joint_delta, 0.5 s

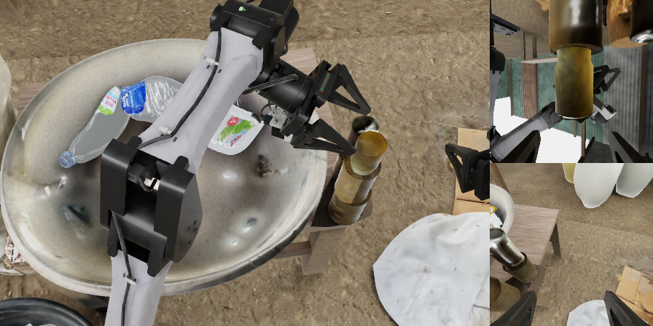R joints -36 80 49 -14 -44 -37, 359 -318 234, 82 27 -50, 33 -94 2, 70. L joints -24 129 128 -83 68 -95, 343 -117 306, -36 -85 -38, 92 -39 0, 69. Camera -2 20 863, 46 3 -89, 2 -100 -2

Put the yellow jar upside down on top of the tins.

done
